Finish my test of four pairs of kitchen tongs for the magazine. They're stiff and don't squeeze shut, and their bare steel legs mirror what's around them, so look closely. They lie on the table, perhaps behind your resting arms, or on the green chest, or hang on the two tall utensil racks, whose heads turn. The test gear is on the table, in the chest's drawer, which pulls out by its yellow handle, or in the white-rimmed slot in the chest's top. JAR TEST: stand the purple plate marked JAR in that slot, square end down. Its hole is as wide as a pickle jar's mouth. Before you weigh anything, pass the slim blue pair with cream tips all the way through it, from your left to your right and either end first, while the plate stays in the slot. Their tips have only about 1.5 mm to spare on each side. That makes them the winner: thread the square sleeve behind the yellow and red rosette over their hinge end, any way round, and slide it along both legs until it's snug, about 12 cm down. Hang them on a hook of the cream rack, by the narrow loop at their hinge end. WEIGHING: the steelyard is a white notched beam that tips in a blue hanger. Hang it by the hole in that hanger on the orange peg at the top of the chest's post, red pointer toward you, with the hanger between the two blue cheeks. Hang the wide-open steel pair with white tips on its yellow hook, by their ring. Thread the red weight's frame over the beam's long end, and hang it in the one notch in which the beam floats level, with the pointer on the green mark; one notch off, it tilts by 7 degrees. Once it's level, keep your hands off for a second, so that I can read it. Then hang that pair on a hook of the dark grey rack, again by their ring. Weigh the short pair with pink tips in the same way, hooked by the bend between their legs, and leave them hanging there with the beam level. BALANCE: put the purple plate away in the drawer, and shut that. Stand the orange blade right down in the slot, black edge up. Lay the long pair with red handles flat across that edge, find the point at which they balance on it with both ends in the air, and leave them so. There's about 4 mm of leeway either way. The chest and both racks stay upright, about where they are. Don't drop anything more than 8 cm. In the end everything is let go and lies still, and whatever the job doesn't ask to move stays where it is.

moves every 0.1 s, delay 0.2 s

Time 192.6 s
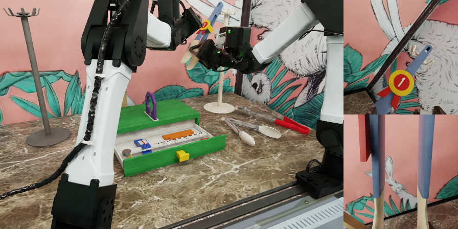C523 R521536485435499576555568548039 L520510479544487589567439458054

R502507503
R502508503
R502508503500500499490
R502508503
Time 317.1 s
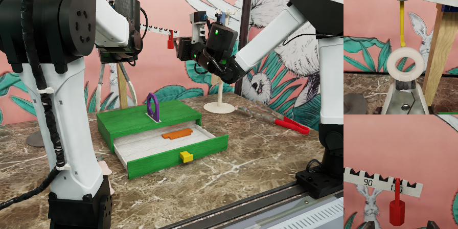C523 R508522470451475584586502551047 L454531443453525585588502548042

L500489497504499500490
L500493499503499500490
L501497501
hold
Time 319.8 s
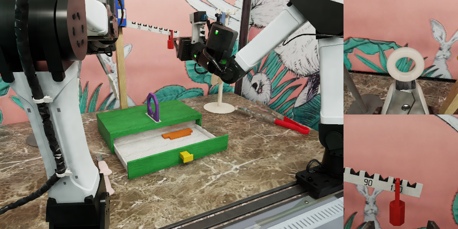C523 R508522470451475584586502551047 L438523437450526582585499552042

L469477484495503499490
L468475482495503499490
L469475482495504499490
L472478483495504499490
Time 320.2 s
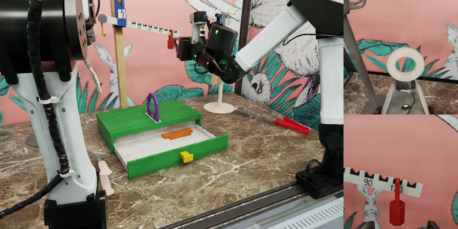C523 R508522470451475584586502551047 L425518433449531580584500554042

L475482485495504499490
L479488488494504498490
L484493492494504498490
L486497494494504498490
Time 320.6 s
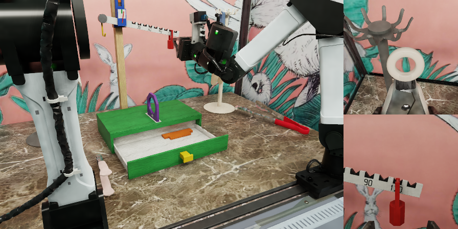C523 R508522470451475584586502551047 L414511427449533579584500554042

L489498495495504499490
L489497496496503499490
L493496497497503500490
L496497501498503500490
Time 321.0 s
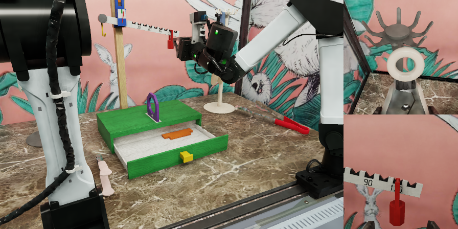C523 R508522470451475584586502551047 L408510426450537579584500553042

L497498503
L496499505
L495499505
L495497505
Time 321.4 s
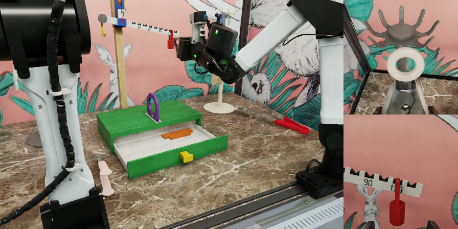C523 R508522470451475584586502551047 L406510426452539579585500552042

L495494505
L496492503
L497490501
L498489500
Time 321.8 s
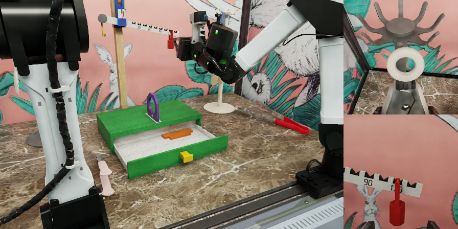C523 R508522470451475584586502551047 L405513428453541578586500552042

L498489500
L497489499
L497489499
L498490500
L500494500
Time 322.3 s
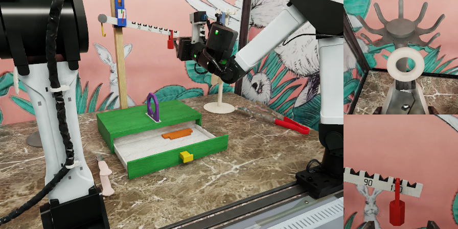C523 R508522470451475584586502551047 L404512428453540578586501552042

hold
hold
hold
hold
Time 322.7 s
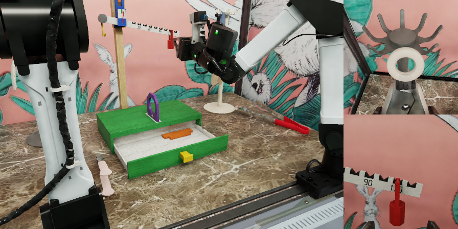C523 R508522470451475584586502551047 L404510428452538579586501551042

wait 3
L498502503
L496503505
L495503507
L494501507
L495497504
L497493502
L498492501
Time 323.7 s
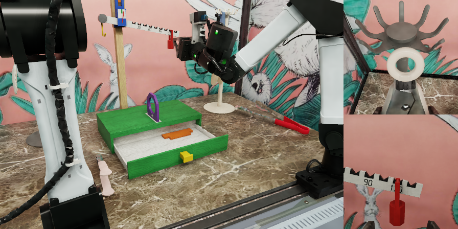C523 R508522470451475584586502551047 L403513430453541578586501551042

L499492501
L499493501
L499493501
L499494501
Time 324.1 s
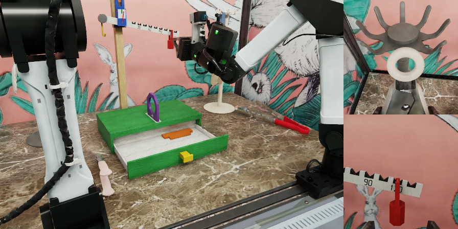C523 R508522470451475584586502551047 L403513430453541578586501551042

L499496501
hold
hold
hold
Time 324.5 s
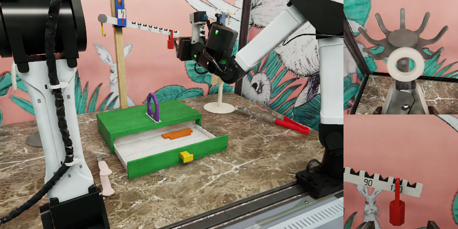C523 R508522470451475584586502551047 L403511430453539579586501551042

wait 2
L499502501
L498504502
L497505503
L497505503
L497508504
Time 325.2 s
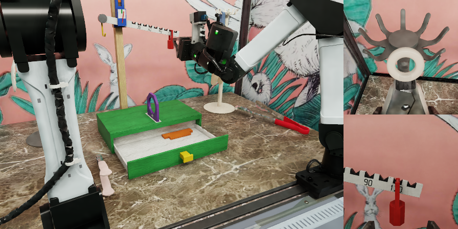C523 R508522470451475584586502551047 L402511431452538579586501551042

L497510505
L497513507501501501490
L497517507503501502490
L496519508505501503490
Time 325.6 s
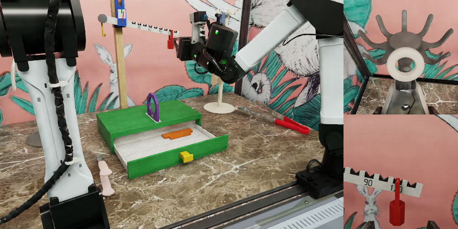C523 R508522470451475584586502551047 L401512432452537579586501551042

L496516508507501504490
L496507509511500506490
L496503508513500507490
L497500506510500506490
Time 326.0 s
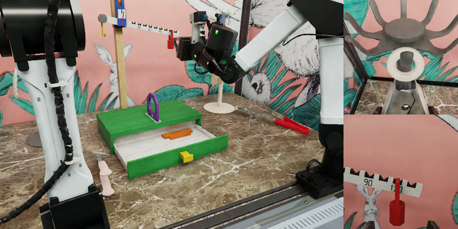C523 R508522470451475584586502551047 L400518435452533581586501551042

L497498505510500506490
L497499505511500506490
L498503504509500505490
L498506505509500505490
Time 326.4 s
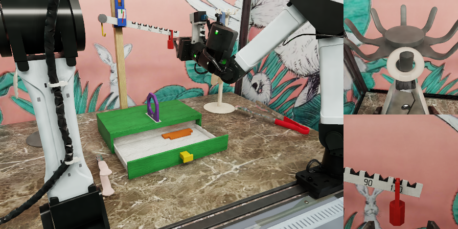C523 R508522470451475584586502551047 L398517437450521584586501551042

L497505506510500505490
L498504505508500504490
L499504503505500503490
L501502500503500501490
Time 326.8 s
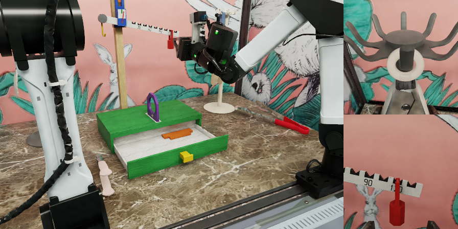C523 R508522470451475584586502551047 L397518439449511586586501551042

L502503499
L502506498
L502509498
L501508498
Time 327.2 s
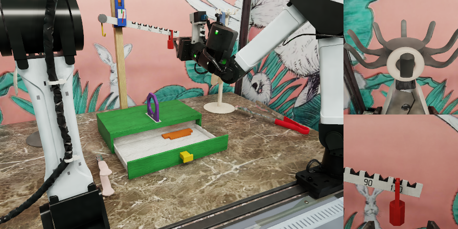C523 R508522470451475584586502551047 L397517440449506586586501551042

L501503499
hold
hold
L501501499500500500527
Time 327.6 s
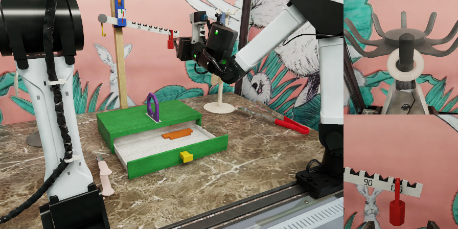C523 R508522470451475584586502551047 L397519439449507586586501551042

L500501500500500500527
L507500489500500500525
L512502481
L515501475
L510495482
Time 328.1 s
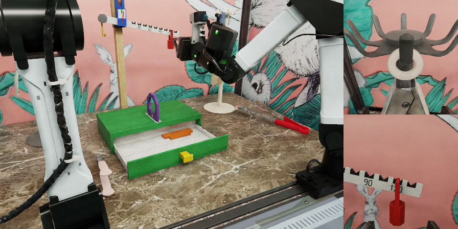C523 R508522470451475584586502551047 L398519438449506586586501551068

L508496486
L507503489
L507508488497500498500
L507506489497500498500
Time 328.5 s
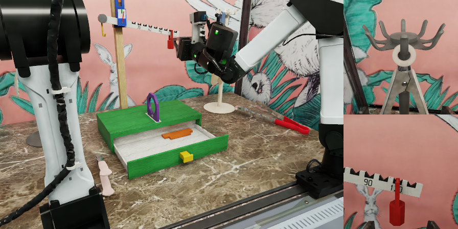C523 R508522470451475584586502551047 L401517432449504586586501551068

L506504490497500498500
L505506491497500498500
L505510491496500498500
L505512491496500497500
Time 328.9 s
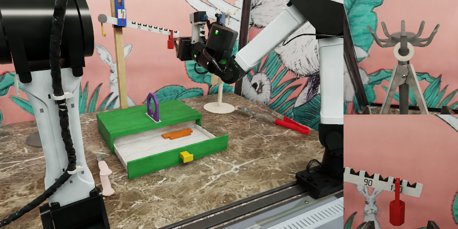C523 R508522470451475584586502551047 L403515429449502586586501551068

L504511493496500497500
L502509496496500498500
L501510498496500498500
L501512499495500497500
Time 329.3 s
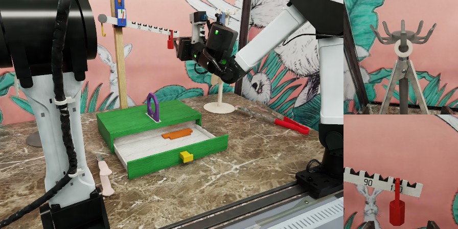C523 R508522470451475584586502551047 L404515426449502586586501551069

L500511499495500497500
L501511499496500498500
L500508499497500498500
L500505499
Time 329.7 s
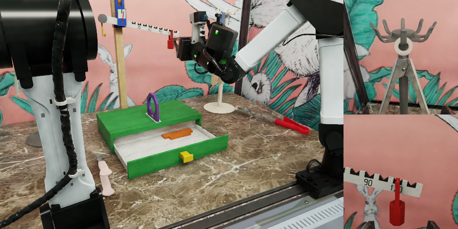C523 R508522470451475584586502551047 L405516426449504586586501551069

L500503500
hold
hold
hold
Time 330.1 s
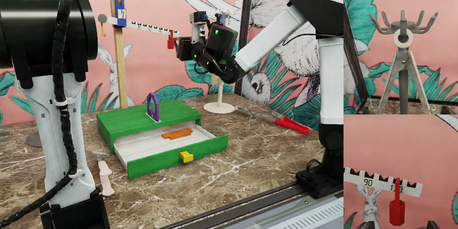C523 R508522470451475584586502551048 L405518426449507586586501551069

hold
L509510494496501498479
L518520487491501495479
L525530482487502493489
L519524487489501494500
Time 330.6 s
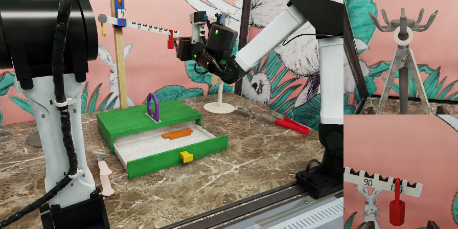C523 R508522470451475584586502551048 L405520425449509586586501551054

L520530488488501493500
L521537487486501492500
L526543483484501491500
L519531487487501494500
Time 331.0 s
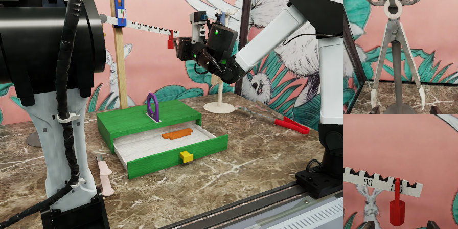C523 R508522470451475584586502551048 L412525419452519586587501549048

L518530486487501494500
L520533484486500493500
L526540480484501492500
L520531485488501494500
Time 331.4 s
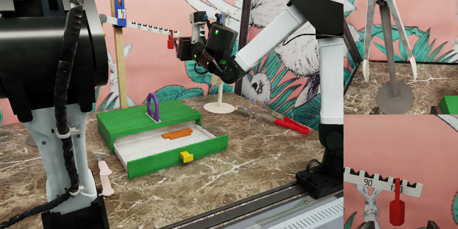C523 R508522470451475584586502551048 L419533415456533583588501547048

L518531484487500494500
L519534482486500494500
L525539479484501493500
L519531483487500494500
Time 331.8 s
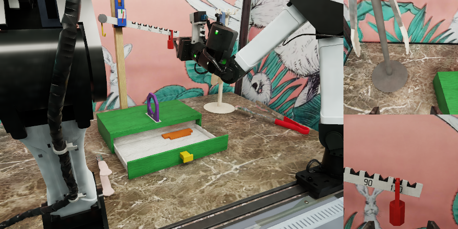C523 R508522470451475584586502551048 L426541409460545580589500545048

L518530482487500494500
L520533480486500494500
L525538476484501493500
L518530481487500495500
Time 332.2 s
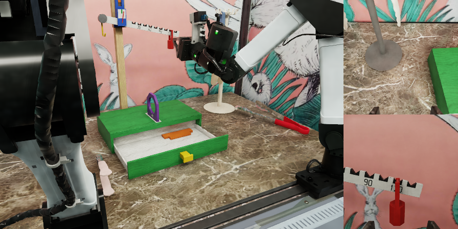C523 R508522470451475584586502551048 L433549404465556575590499543048

L517530481487500495500
L519532479486500494500
L525536475484500493500
L518528480487500495500
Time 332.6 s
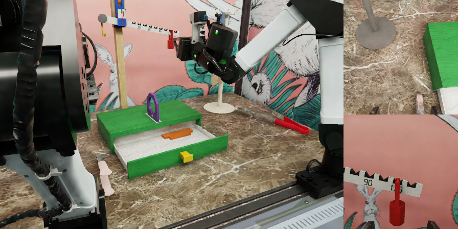C523 R508522470451475584586502551048 L440557399470566569591499541048

L517529478486499496500
L518531476485499495500
L521532475485500495500
L520531474485500495500
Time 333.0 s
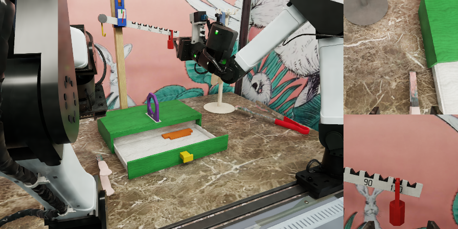C523 R508522470451475584586502551048 L447565393476575561592497539048

L517527476486500496500
L514523479488500497500
L511520482489499498500
L508518484490499499500
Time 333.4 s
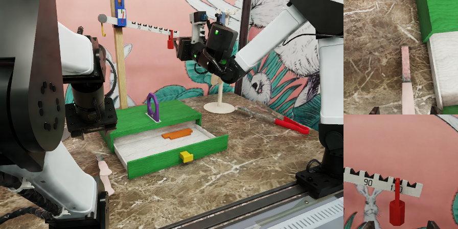C523 R508522470451475584586502551048 L454572387482583552593496537048

L507515486491499499500
L505514487492499500500
L504513488492500500500
L504513488492500500500
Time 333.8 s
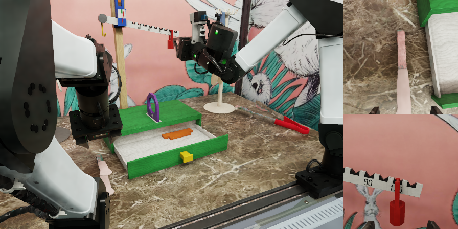C523 R508522470451475584586502551048 L457576384485587547593496537048

L504513488493500500500
L505513489493500500500
L504511490493500500500
L502508493495500501500
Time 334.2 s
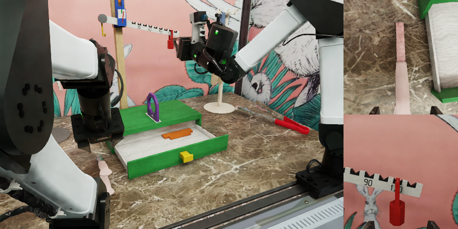C523 R508522470451475584586502551048 L459578382486588544593496538048

L500507494495500501500
L500507494495500501500
L500507494495500501500
L500507494496500501500
